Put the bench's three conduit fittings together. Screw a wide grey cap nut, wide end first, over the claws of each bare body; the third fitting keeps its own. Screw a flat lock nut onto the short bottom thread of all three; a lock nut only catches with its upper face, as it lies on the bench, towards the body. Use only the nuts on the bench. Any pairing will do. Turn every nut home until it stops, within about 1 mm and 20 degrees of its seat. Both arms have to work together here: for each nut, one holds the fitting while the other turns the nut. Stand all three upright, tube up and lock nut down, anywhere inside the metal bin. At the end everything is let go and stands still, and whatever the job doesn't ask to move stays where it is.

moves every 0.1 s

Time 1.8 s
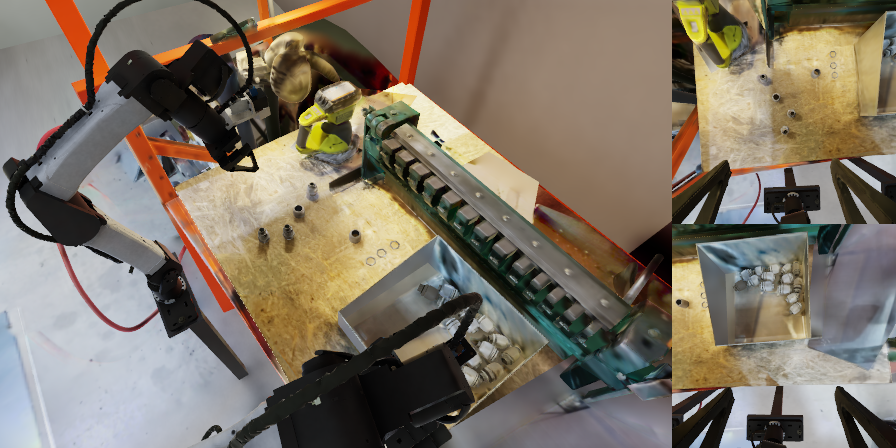C555 R530641282539588525553501415093 L459641396540589522552498414093

L511508497500500500464
L521517494500499501464
L531525492500498501482
L535526494500496500500
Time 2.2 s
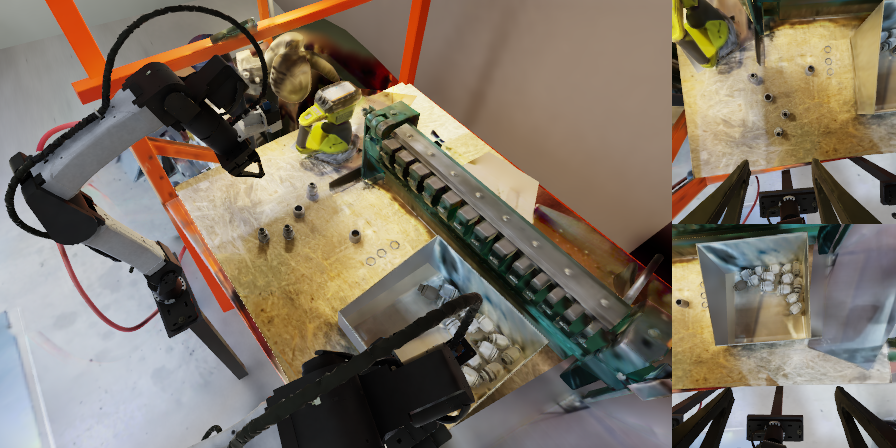C555 R530641282539588525553501415093 L465647392539590519549497413058

L535525499501494499500
L536524500502494499500
L537524499502494499500
L538524499502494498500
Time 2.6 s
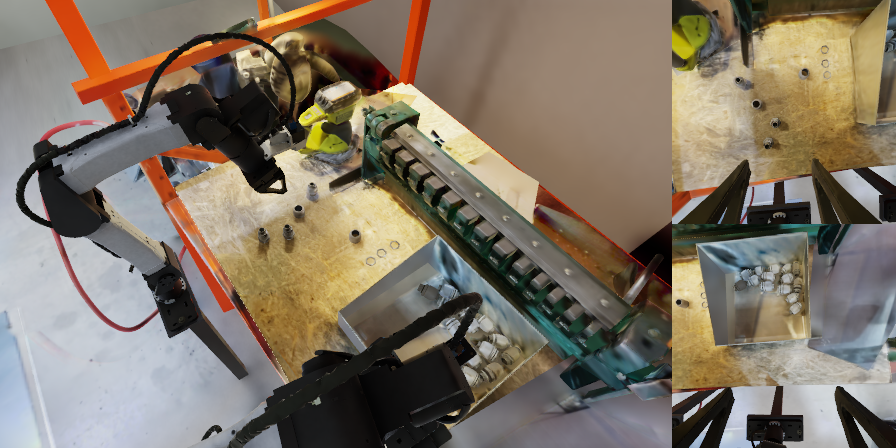C555 R530641282539588525553501415093 L476656389537591518550497413058

L538525499503493498500
L538525499503493498500
L538524498503494498500
L538525498503494498500
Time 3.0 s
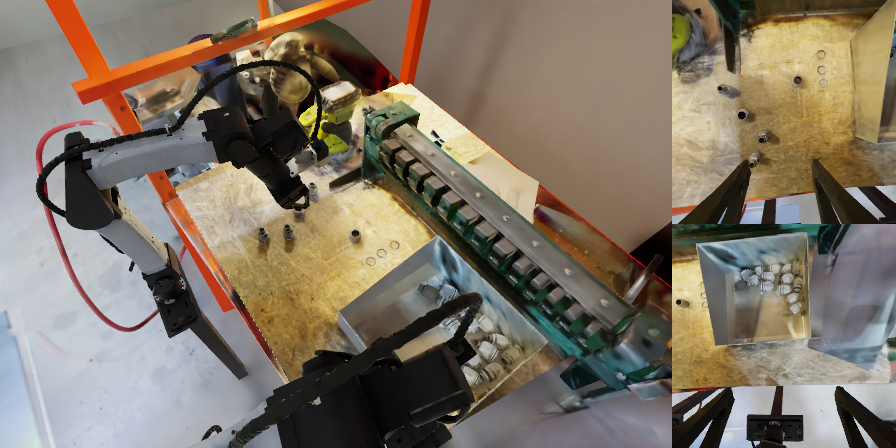C555 R530641282539588525553501415093 L487665386536591520552498414058

L538526498503494498500
L537526497503494498500
L537526497503494498500
L537526497503494498500
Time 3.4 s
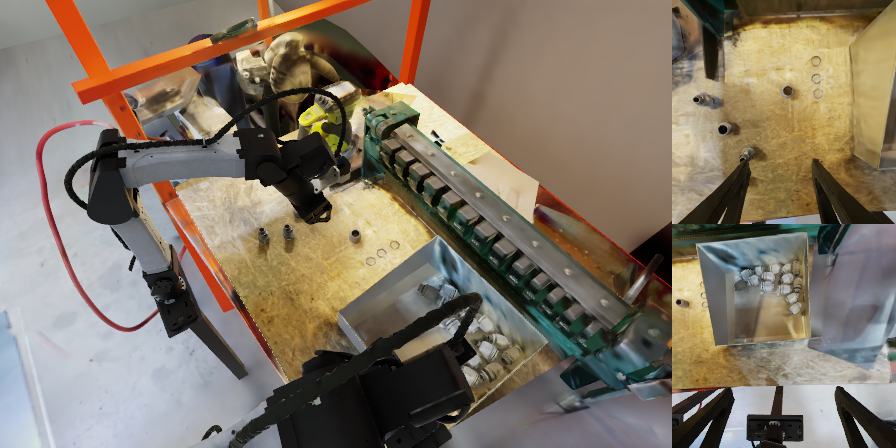C555 R530641282539588525553501415093 L499674383535591521553499415058

L537527497503495498500
L538525497503495497500
L540523497503495496500
L541520497503495495500
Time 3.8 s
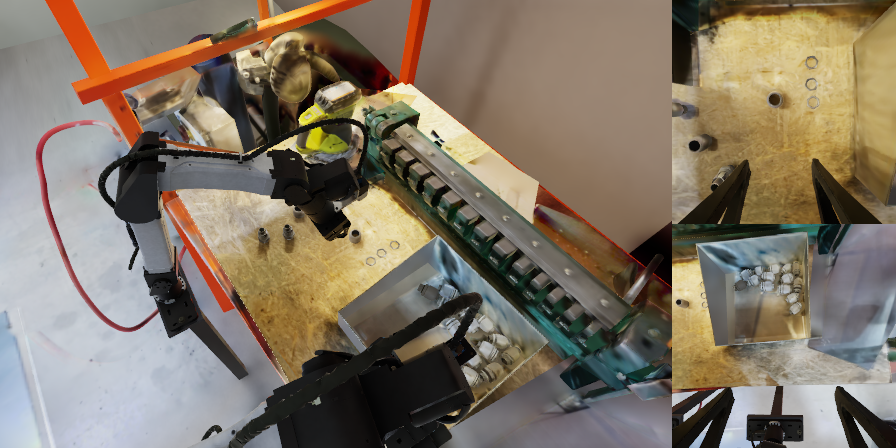C555 R530641282539588525553501415093 L508686380533592522555500416058

L543517497504495494500
L543516496504495494500
L540515497504496495500
L531510499503496495500
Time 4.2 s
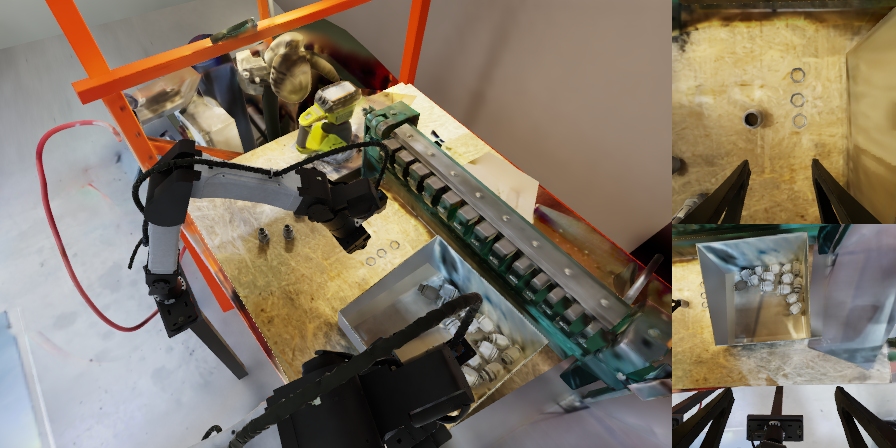C555 R530641282539588525553501415093 L519693377535591523556500417058

L525509501503496496500
L521508501503496496500
L521507501503497496500
L518508500503497497500
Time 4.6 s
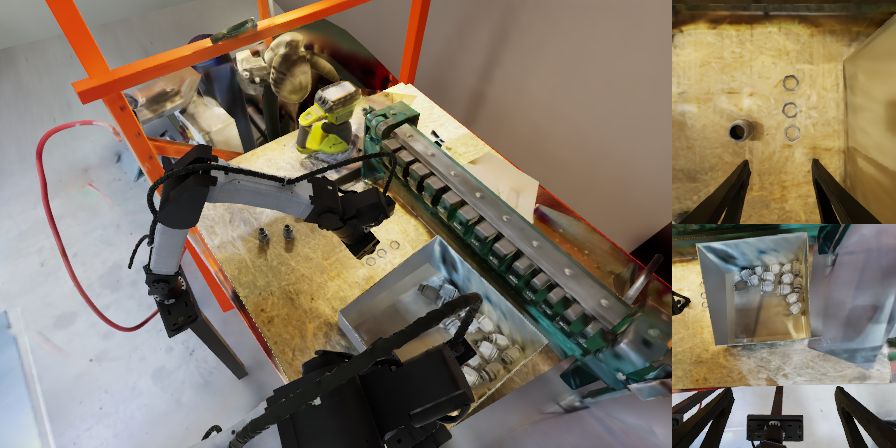C555 R530641282539588525553501415093 L524697377536590525557500418058

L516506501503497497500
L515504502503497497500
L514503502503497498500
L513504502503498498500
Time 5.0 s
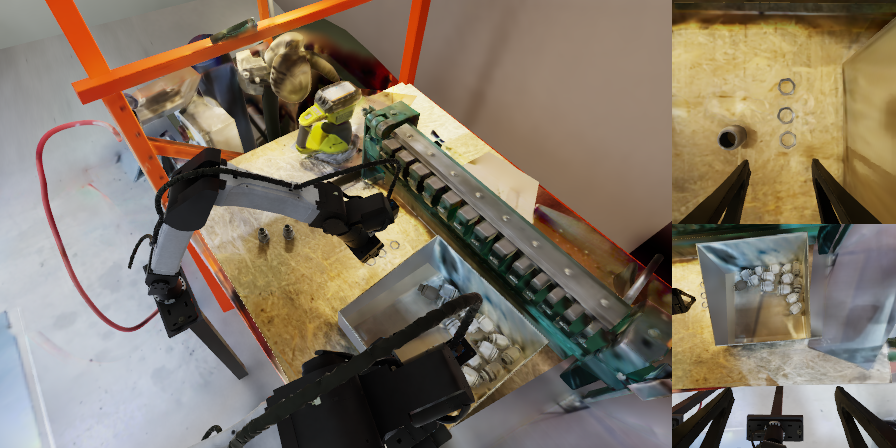C555 R530641282539588525553501415093 L527700376536590525558500418058

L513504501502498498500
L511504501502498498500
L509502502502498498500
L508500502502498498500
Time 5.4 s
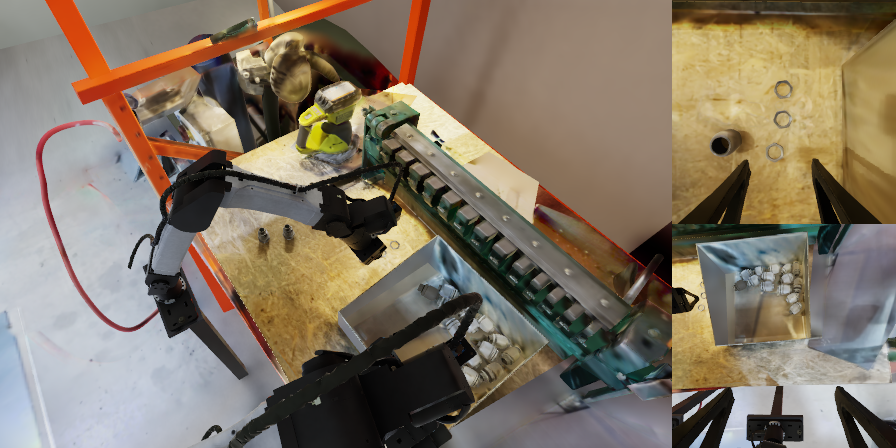C555 R530641282539588525553501415093 L528701376537589525558500418058

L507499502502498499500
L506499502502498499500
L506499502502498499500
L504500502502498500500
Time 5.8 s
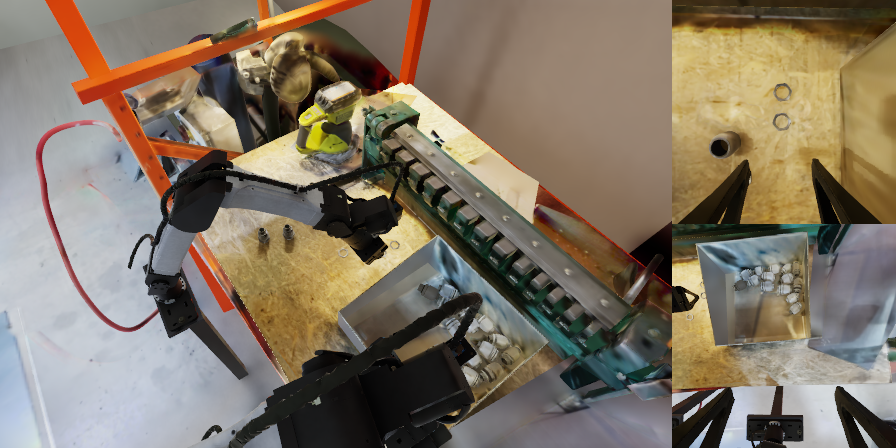C555 R530641282539588525553501415093 L529701376537589526558499419058

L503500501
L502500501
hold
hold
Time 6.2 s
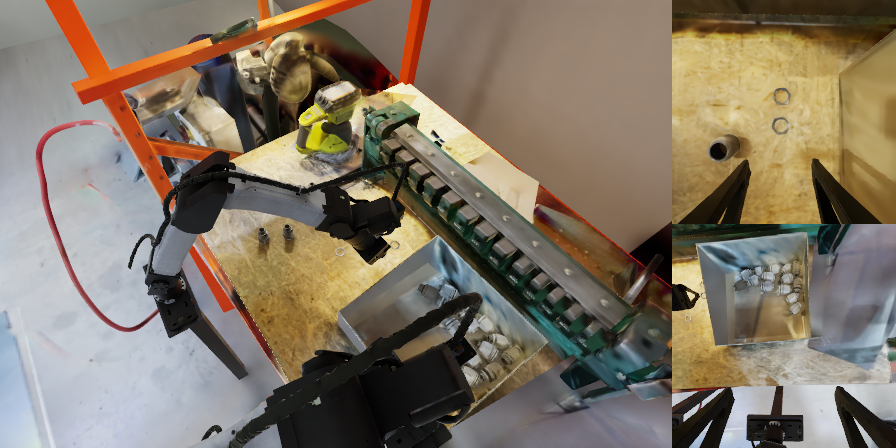C555 R530641282539588525553501415093 L531701376538588528559500420058

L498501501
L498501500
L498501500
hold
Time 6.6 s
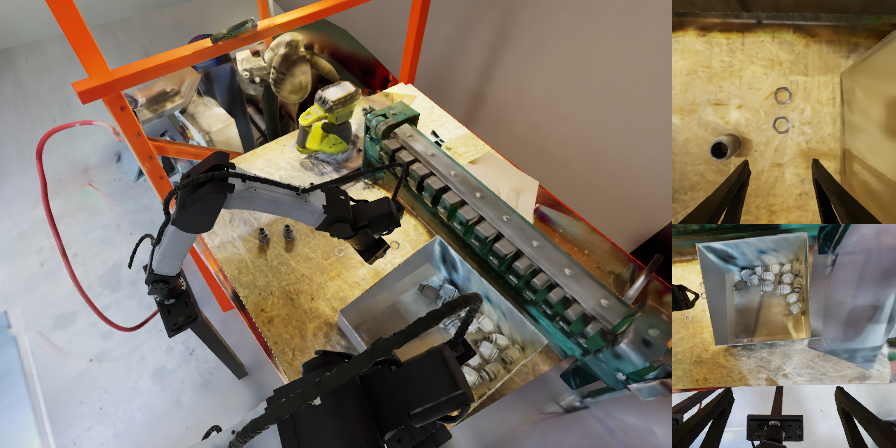C555 R530641282539588525553501415093 L530701376537589528560500420058

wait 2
L491498503500498500500
L483495505500495500500
L471494508500492500500
L465489509501490498500
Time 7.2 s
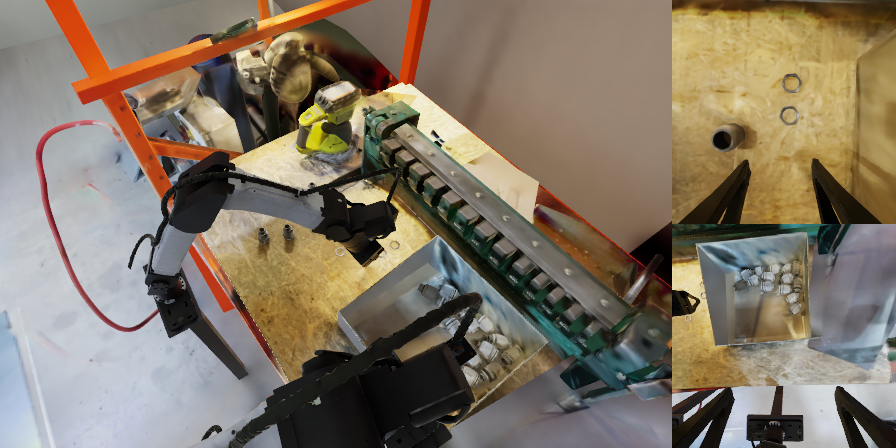C555 R530641282539588525553501415093 L525704376532590529562503422058

L468482512501490496500
L480480512501492494500
L485485512501492494500
L486492511501493495500
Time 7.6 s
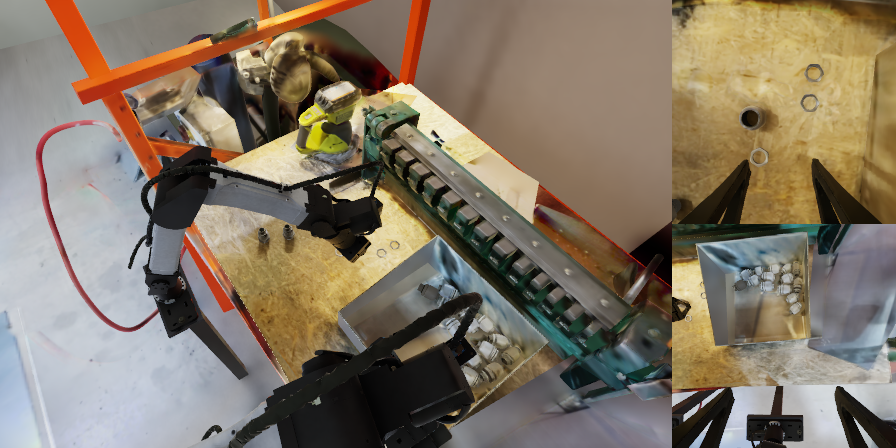C555 R530641282539588525553501415093 L518701378531590531567502426058

L485494509501494496500
L487492509501494496500
L490489509501495495500
L491489508501495495500
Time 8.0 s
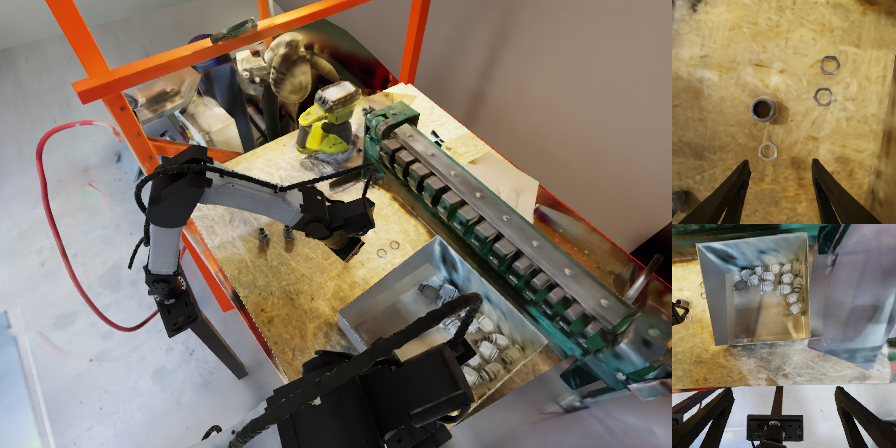C555 R530641282539588525553501415093 L514703379529590533571503429058

L490490508501495495500
L489491508501495496500
L491491507501496496500
L495490507501497496500
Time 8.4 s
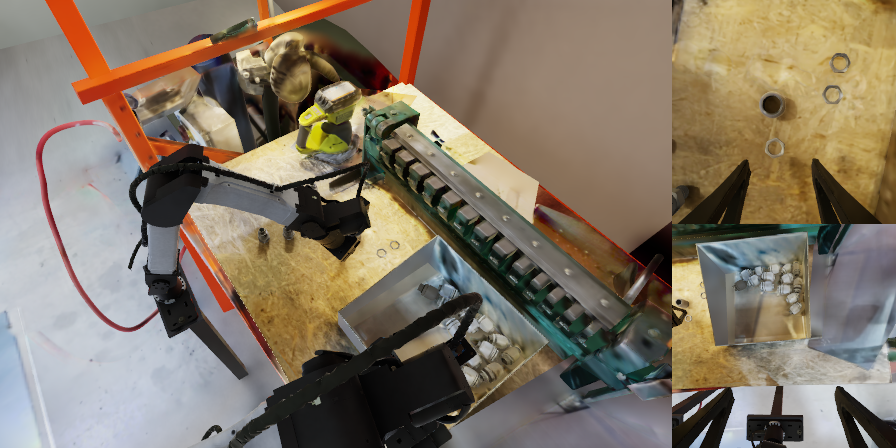C555 R530641282539588525553501415093 L511703380528590533572503431058

L497489506501498496500
L497489505501498496500
L497489505501498496500
L497489505501498496500
L499491505501499496500
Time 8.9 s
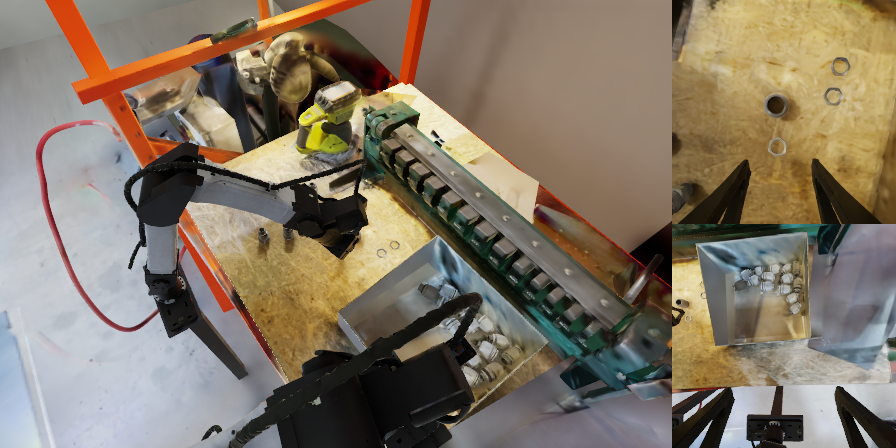C555 R530641282539588525553501415093 L510702381530589534574501432058

L500495503
hold
hold
hold
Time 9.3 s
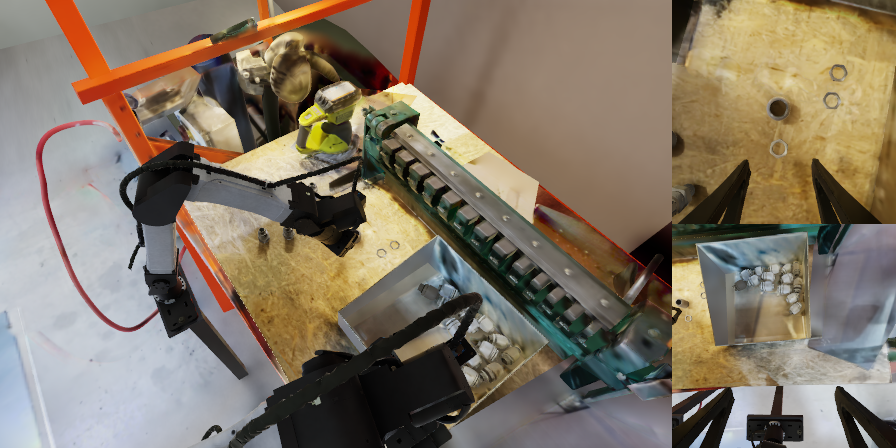C555 R530641282539588525553501415093 L510701382532588535574500433058

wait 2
L499505500500505501500
L499509501500510501500
L498517501500514501500
L501520500499517500500
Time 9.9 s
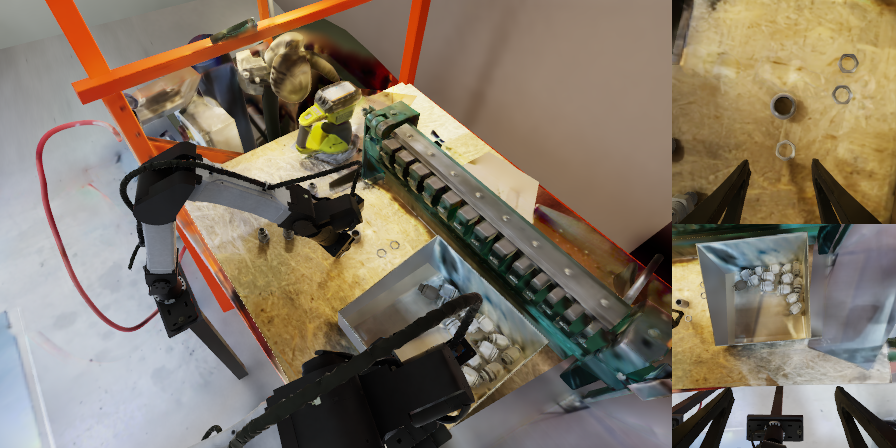C555 R530641282539588525553501415093 L509704383531589534571502429058

L505519497499514498500
L509516496499511497500
L510514495499508497500
L508514496498506498500
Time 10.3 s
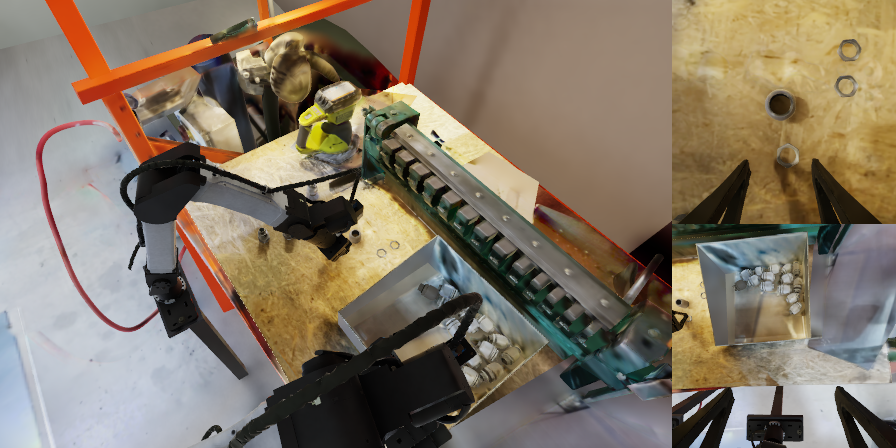C555 R530641282539588525553501415093 L508709383536588532564502423058

L505516496498505499500
L503519495497504501500
L502521495497503502500
L501521495497503502500
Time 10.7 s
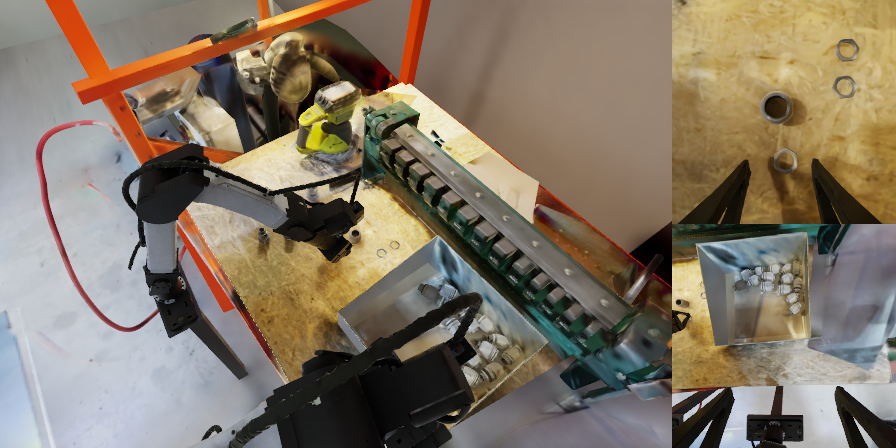C555 R530641282539588525553501415093 L509711383538587531563501422058

L500521495498503502500
L500518495498503502500
L501515495498503502500
L501513495498503502500
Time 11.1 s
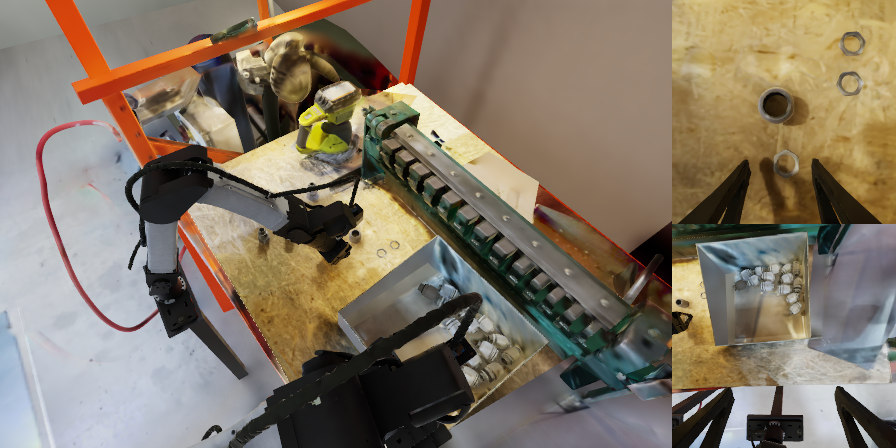C555 R530641282539588525553501415093 L509713383538587531563501422058

L501512495498503502500
L500511495498502502500
L500507496
L500503497
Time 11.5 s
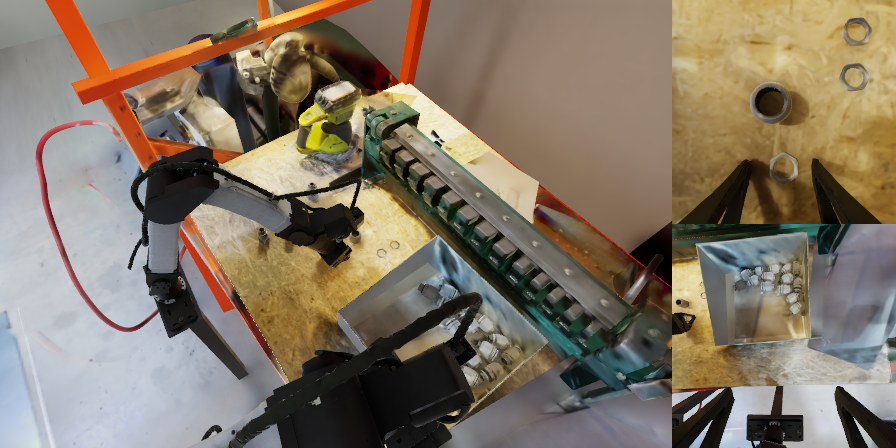C555 R530641282539588525553501415093 L509715382537588530561501421058

L500501498
hold
hold
hold
L499501500499500501460
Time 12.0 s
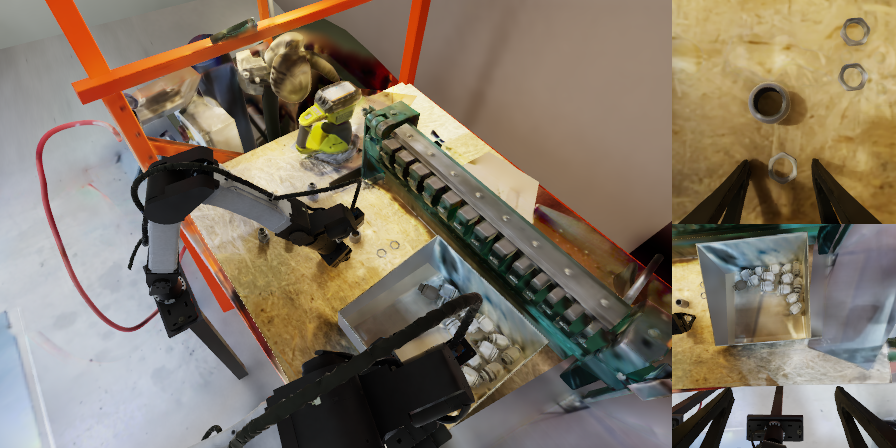C555 R530641282539588525553501415093 L509715382537588529561500421048

L499501500499500501460
L499501499500500501461
L498501499500500501475
L498501500500500501475
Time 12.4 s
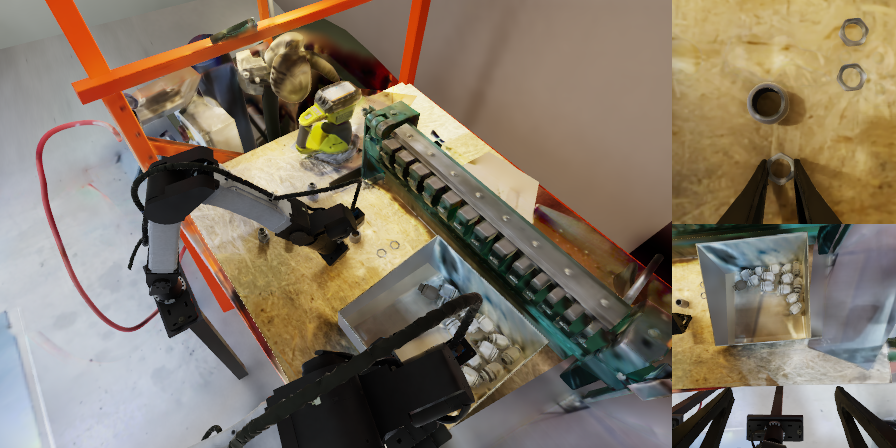C555 R530641282539588525553501415093 L510715382538588529561500421026

L498501501500500501475
R500500500492482495460 L498491498498499500490
R500500500483464489460 L497480496495499499490
R500500500477450485464 L495472491489497496490
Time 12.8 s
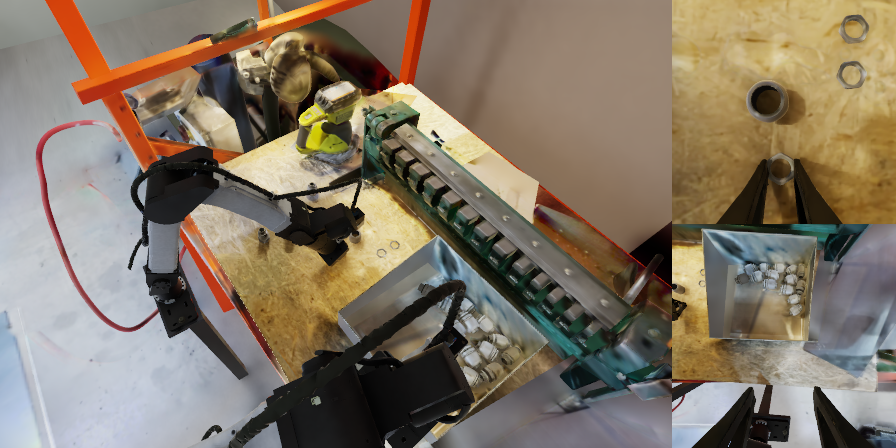C555 R530642281539588525567491426050 L509715381536589527561499420026

R500500500473442483484 L495464487484496493490
R500500500471438481492 L497458486480493488490
R500500500470436481500 L499457484477491486490
R500500500470435480500 L497461482475491486490
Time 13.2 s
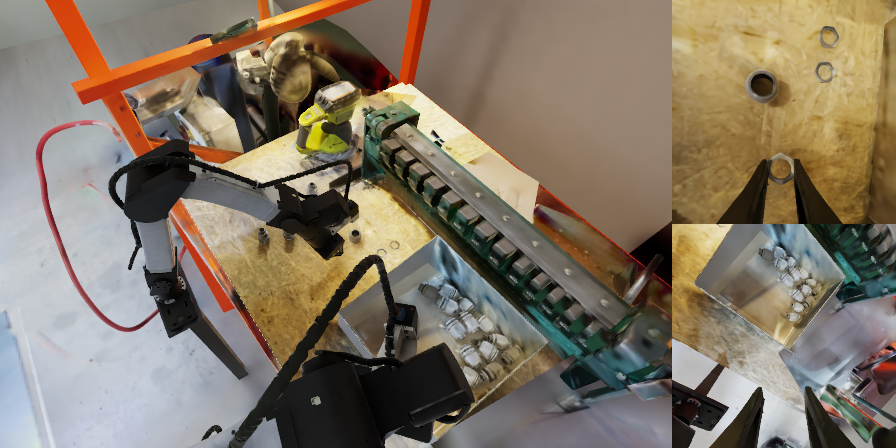C555 R530642281540588525591464480039 L507707377542590512563480425026

R500500499470435480500 L494466479474492487490
R500500500470435480500 L493468478473492489490
R499501500469434481500 L495466478472493489490
R495503506481450483500 L496463478472493489490
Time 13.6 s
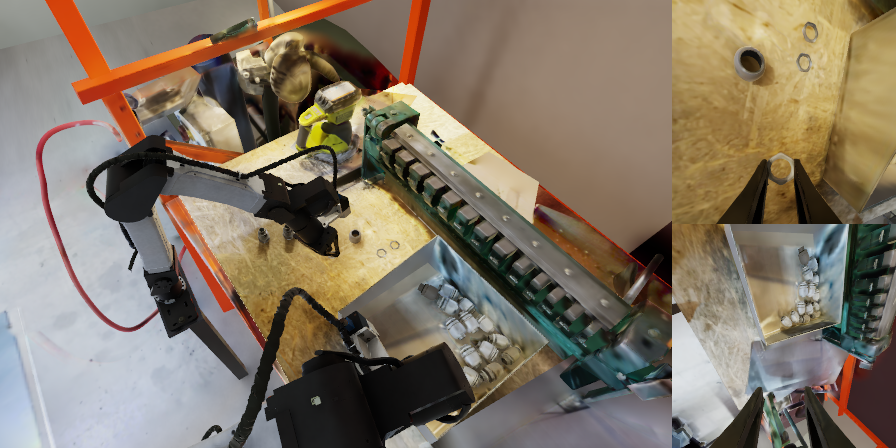C555 R531642280541587526575452545039 L505700372549587493566458438026

R492506512492465486500 L495463477472494489490
R487509520504475488500 L494462476471494490490
R484507528512479487500 L494462476471495490490
R484505535517480487500 L494461476471496491490
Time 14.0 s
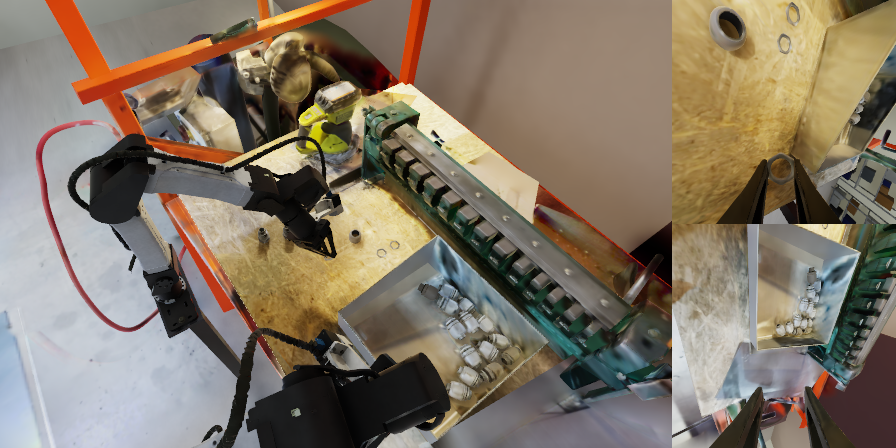C555 R527647284543583536556445561039 L502693366556579474565439455026

R485504539519480487500 L493461475471497491490
R487502540520480487500 L494460475470498492490
R487502541521480487500 L493459475470498492490
R486500540521479487500 L493458475470499493490
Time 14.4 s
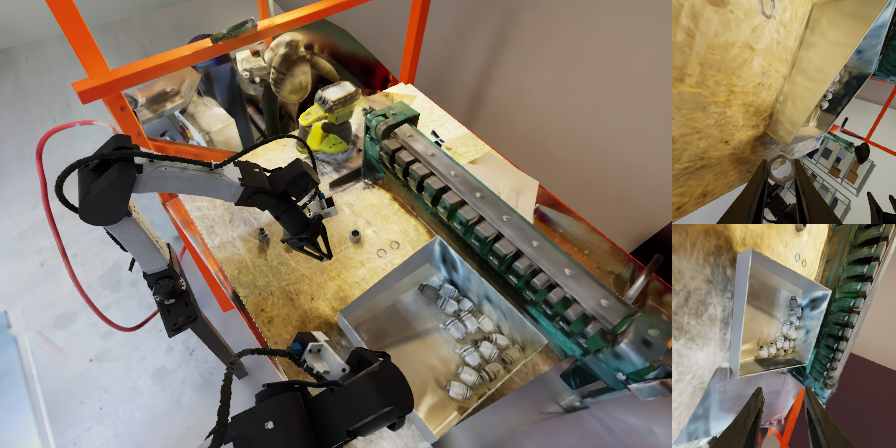C555 R522652293543571556539430559039 L500686359560567456564427477026

R486498540521479486500 L492458474470500493490
R485497539521478486500 L493456475470502493490
R484497539520478486500 L492455476470503494490
R483496538520478487500 L493455476471504494490
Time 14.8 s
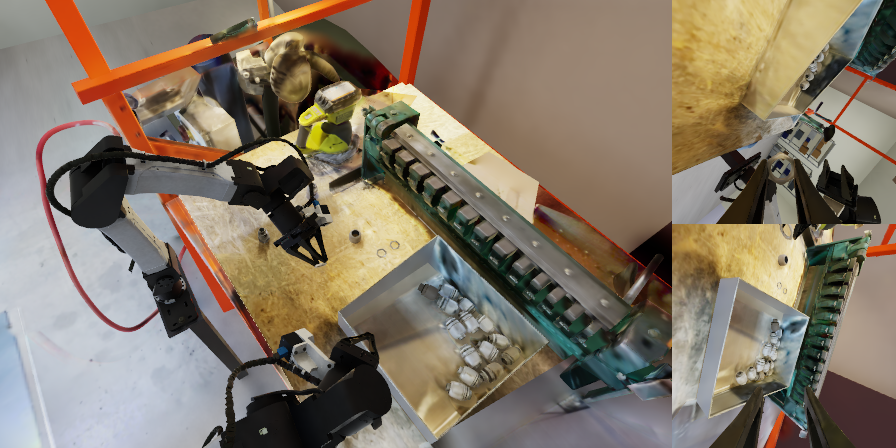C555 R518656301539558572524418553039 L498680353561553441563423496026

R483496538520477486500 L492455475472504494490
R483495537520477486500 L495460473477504494490
R482495536519477486500 L498464471481504494490
R481493535519477485500 L500469478488503493490
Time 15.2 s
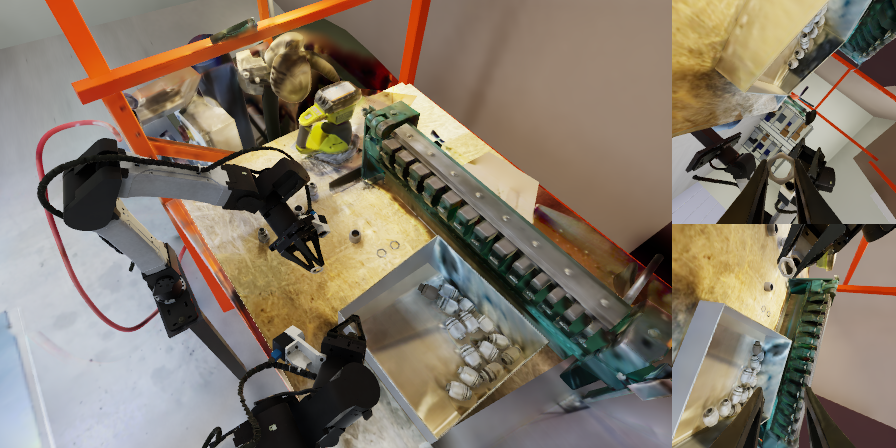C555 R513661312526540588504409540039 L497673345560537429563424514026

R480492534519477485500 L500474485493502493490
R480493533519477485500 L501477494496501493490
R480494533519477486500 L500480497498501494490
R479495532518477486500 L499482497498502494490
